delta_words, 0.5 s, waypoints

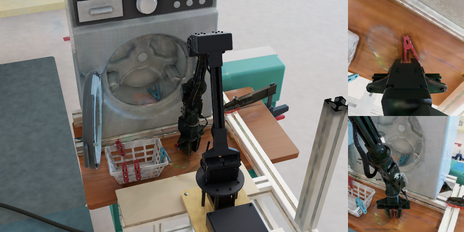R 46 890 947, -2 100 0, 71 2 71, 18. Camera 915, 0 63 77, 100 0 0

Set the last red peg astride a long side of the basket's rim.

R left 25 up 15 away 31 ccw 10 tipright 1 open 17
